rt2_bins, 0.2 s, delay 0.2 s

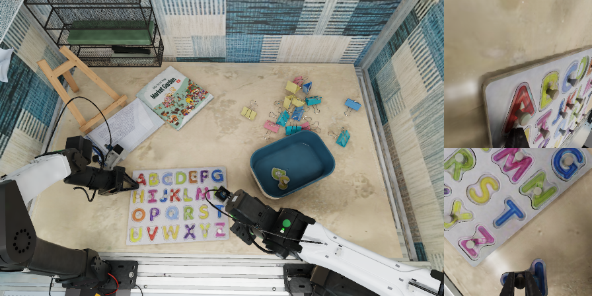R 154 -80 70, 27 32 -91, 80 -60 2, 8. L 248 243 18, 3 -65 -76, 6 -76 65, 0. Camera 47 -41 791, 40 2 -92, 2 -100 -1

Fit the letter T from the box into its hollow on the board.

0 132 138 125 125 131 156 255 128 128 128 128 128 128 255
